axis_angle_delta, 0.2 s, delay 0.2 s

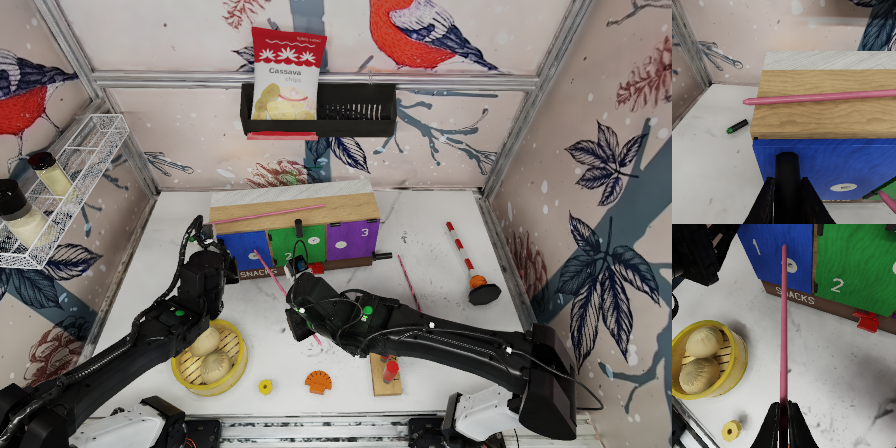R 212 38 206, 52 49 -70, 54 -82 -17, 5. L 355 227 206, 93 12 -35, 12 -99 -1, 17. Camera -116 -31 883, 63 -2 -77, -1 -100 2

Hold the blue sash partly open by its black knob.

right position: -0.2 0.0 0.0; rotation: 0.12 0.88 0.46 0.4; gripper: 0.0
left position: 0.1 0.1 2.5; rotation: 0.00 -0.71 0.71 0.7; gripper: 0.0
